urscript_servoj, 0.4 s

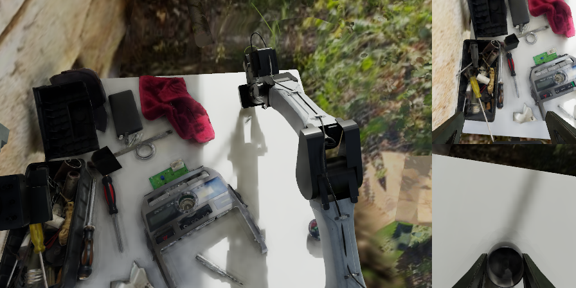R joints 4 147 123 -32 0 0, 627 -194 29, 57 3 -82, 6 -100 0, 40. L joints 12 77 98 -83 6 12, 277 274 320, 48 0 -88, -2 -100 -1, 92. Camera 89 9 723, 48 -8 -87, -17 -99 0
servoj([0.0613, 2.5697, 2.1547, -0.5533, -0.0043, -0.0047]) # right
rq_move(145) # right
servoj([0.2139, 1.3416, 1.7123, -1.4525, 0.1041, 0.2139]) # left
rq_move(0) # left

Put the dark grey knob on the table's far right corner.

servoj([0.0616, 2.5807, 2.1561, -0.5608, -0.0030, -0.0158]) # right
rq_move(255) # right
